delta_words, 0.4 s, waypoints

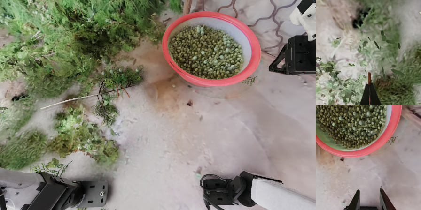R 290 290 229, -2 92 39, 100 1 2, 28. L -596 449 171, 8 98 16, 88 0 -47, 0. Camera 564, 1 91 41, 100 -1 0

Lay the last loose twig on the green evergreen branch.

R right 0 tipaway 0 open 1 L right 150 up 34 away 60 tipnear 1 cw 6 tipright 1
